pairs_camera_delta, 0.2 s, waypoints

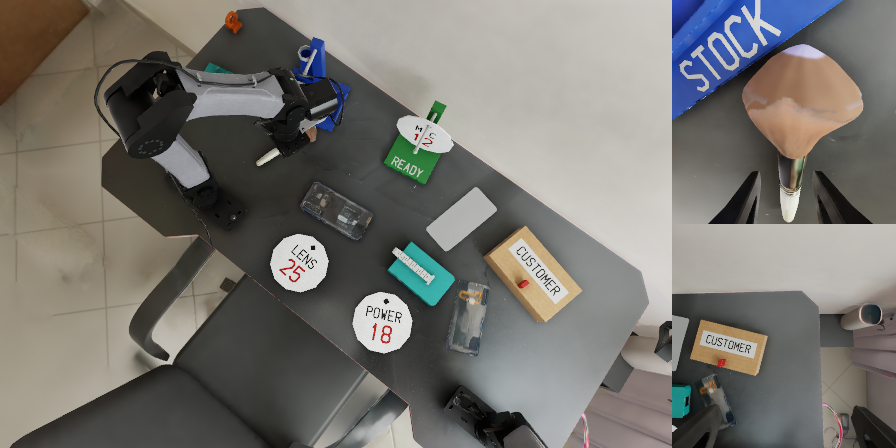R 530 183 614, 29 -20 94, 78 61 -12, 92. L -121 -191 979, -15 12 98, 58 82 -1, 40. Camera 952, 0 -19 -98

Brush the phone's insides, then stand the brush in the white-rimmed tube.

L: position x=+11 y=-3 z=+10 rotation rx=+1.0 ry=+2.6 rz=+0.0 grip=-1
